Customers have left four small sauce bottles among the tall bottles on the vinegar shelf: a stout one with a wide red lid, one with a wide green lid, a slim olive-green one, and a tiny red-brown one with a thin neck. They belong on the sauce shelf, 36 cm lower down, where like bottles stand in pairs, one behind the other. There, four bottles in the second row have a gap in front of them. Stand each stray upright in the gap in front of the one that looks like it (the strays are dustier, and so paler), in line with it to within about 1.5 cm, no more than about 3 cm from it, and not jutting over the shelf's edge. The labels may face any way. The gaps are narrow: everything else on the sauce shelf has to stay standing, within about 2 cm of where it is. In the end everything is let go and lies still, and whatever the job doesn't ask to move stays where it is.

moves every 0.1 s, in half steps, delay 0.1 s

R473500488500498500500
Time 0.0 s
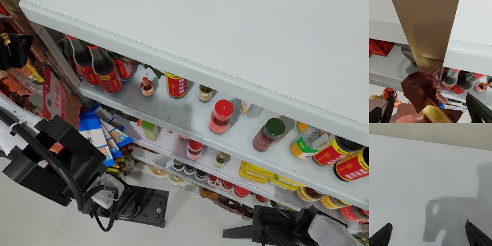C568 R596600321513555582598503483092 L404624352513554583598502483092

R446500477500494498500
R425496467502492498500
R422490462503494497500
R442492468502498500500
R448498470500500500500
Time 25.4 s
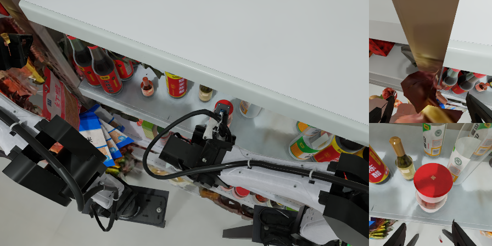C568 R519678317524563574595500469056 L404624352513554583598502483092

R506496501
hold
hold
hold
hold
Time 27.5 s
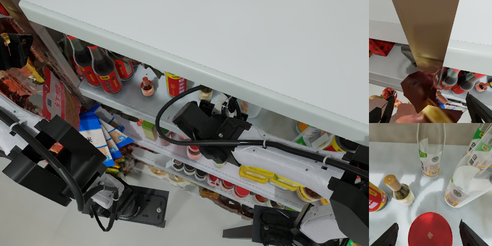C568 R525674332526559576594502466076 L404624352513554583598502483092

R499524494491494496500
R499522494493494495500
R499522494493494495500
R499522494493494497500
R501522494493496495500
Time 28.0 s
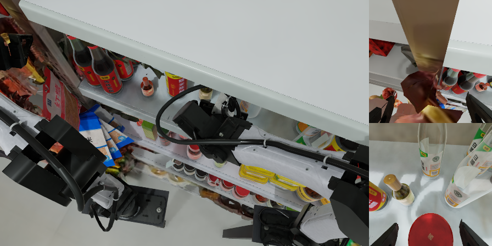C568 R525674332526560576594502467076 L404624352513554583598502483092

R503520493493496495500
R503514495495498497500
R503512497
R502508500
R500506500
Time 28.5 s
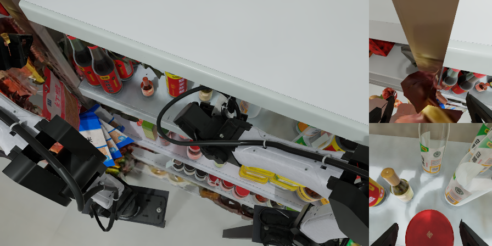C568 R525676332525562575595500469076 L404624352513554583598502483092

R500504500
hold
hold
hold
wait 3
R500500500500500500460
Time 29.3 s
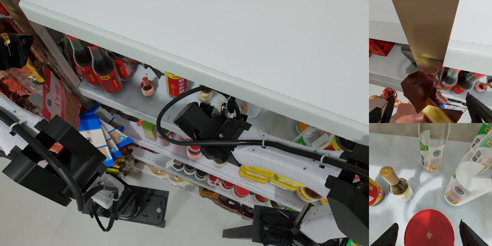C568 R525677331525562574595499469076 L404624352513554583598502483092

R500500500500500500460
R500500500500500500460
R500500500500500500460
R500500500500500500460
R500500500500500500460
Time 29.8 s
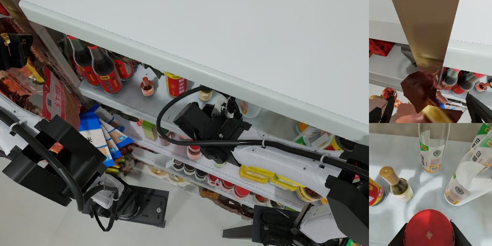C568 R525677332525562574595499469049 L404624352513554583598502483092

R489466494506498507490
R477430491509496512490
R476440464504492509490
R467450442504486509490
R463452453509488514490
R462458449509486514490
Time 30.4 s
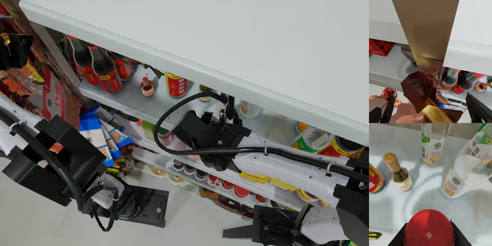C568 R523676325522565573597495474049 L404624352513554583598502483092

R468468437507484513490
R465472432506482511490
R464474430509480512490
R464478430511480512490
R473480441511484512490
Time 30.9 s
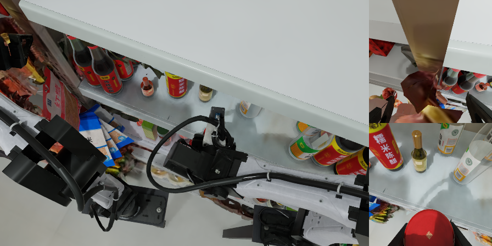C568 R516676311510566574599497489049 L404624352513554583598502483092

R484502456510488508490
R493522469511492504490
R494540473513490501490
R495522485513494501490
R502534489510496500490
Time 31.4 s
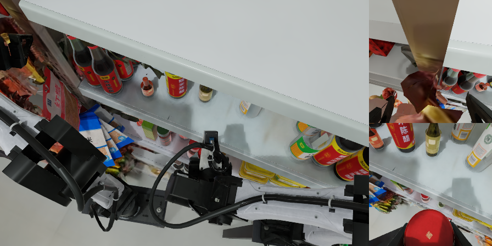C568 R513685301501566575600497500049 L404624352513554583598502483092

R502542491513498503490
R504548489513498501490
R512556489512498497490
R511556494513498501490
R509550494511498502490
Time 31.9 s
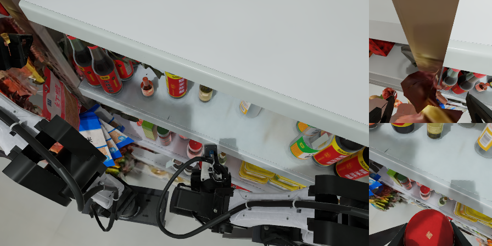C568 R514699298499565576600498503049 L404624352513554583598502483092

R513554493510498500490
R511558495511496502490
R511554495510496500490
R515556495509496496490
R507560496508496498490
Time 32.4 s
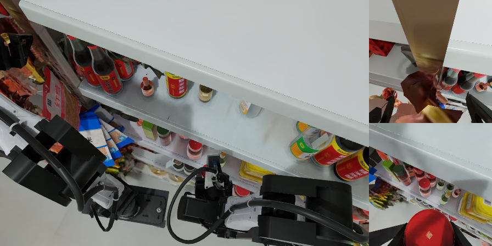C568 R517715296496565576600500505049 L404624352513554583598502483092

R504554499508496498490
R504558501507496494490
R499562504507494494490
R493562506507494494490
R484562512507494494490
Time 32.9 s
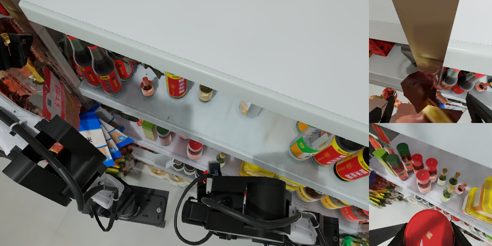C568 R519731295494565576600500507049 L404624352513554583598502483092

R467562519506494499490
R458558524506492501490
R456556532504492499490
R453554539503492497490
R447550540504492499490
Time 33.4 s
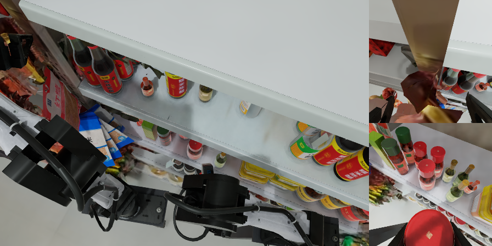C568 R514746298492565576599500511049 L404624352513554583598502483092

R440542546504492499490
R435536551504492499490
R434530553506492499490
R431524560506492501490
R430520563506494501490
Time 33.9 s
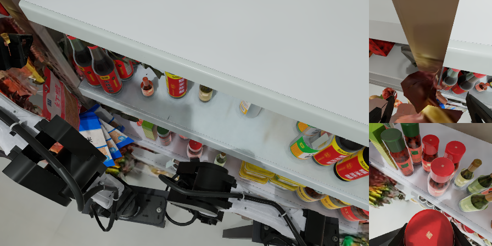C568 R505757307489565575599499514049 L404624352513554583598502483092

R432514564504494501490
R434508564506496501490
R441504558506496501490
R448500552506498501490
R455498545
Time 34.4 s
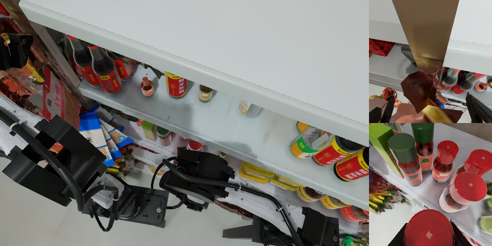C568 R495762318488564576599500516049 L404624352513554583598502483092

R463494535
R466492532
R468490530
R468490532507500503490
R468488530507502503490
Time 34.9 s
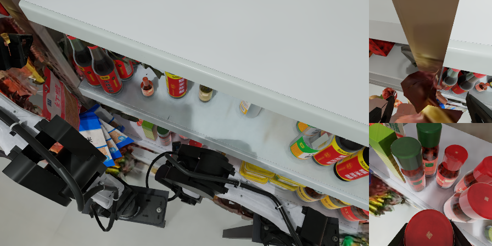C568 R491763322488564576599499516049 L404624352513554583598502483092

R470488529507502503490
R470488529507502505490
R470486531507502505490
R475486526507502503490
R478486521507500503490
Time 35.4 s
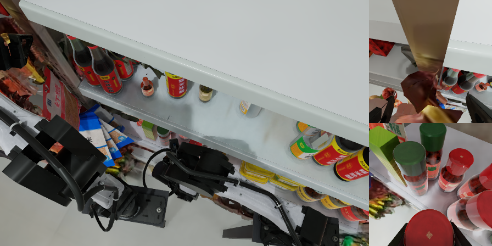C568 R489764325489564576599499516049 L404624352513554583598502483092

R479486517505500503490
R479486517505500503490
R479484517505502505490
R477484517507502505490
R481484514505500505490
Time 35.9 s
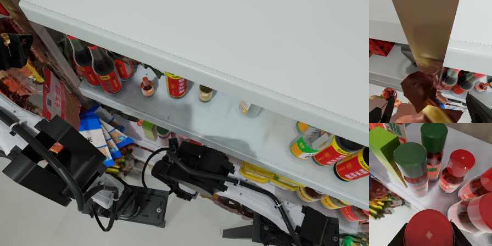C568 R488764326488564576599499516049 L404624352513554583598502483092

R490488510
R499492506
R497492505
R497492505
R497494503
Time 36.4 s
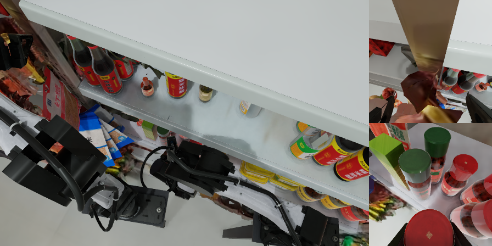C568 R487763327488563577599499516049 L404624352513554583598502483092

R497494503
R498494500
R498496500
R498496500
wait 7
R503496514500504500490
R508496529500506500490
R513496540502520500490
R512496546502532500490
